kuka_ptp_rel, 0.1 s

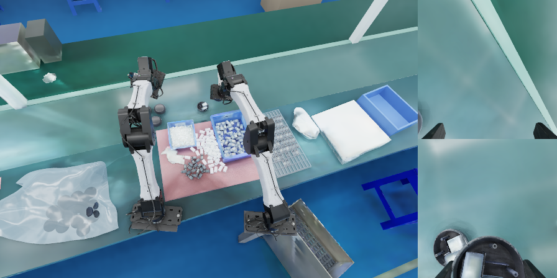R joints 22 150 148 -59 -4 17, 564 14 86, 43 25 -87, 15 -97 -21, 60. L joints 10 128 109 -31 7 -66, 586 309 115, 65 -1 -76, 72 -30 63, 80. Camera -151 32 940, 48 1 -88, 7 -100 2

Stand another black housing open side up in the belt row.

R: PTP_REL {A1 -0.07, A2 0.47, A3 -2.29, A4 2.56, A5 0.45, A6 -0.53}
R: GRIP(48.4)
L: PTP_REL {A1 -0.24, A2 2.78, A3 5.51, A4 -7.29, A5 -3.74, A6 -0.04}
L: GRIP(82.6)
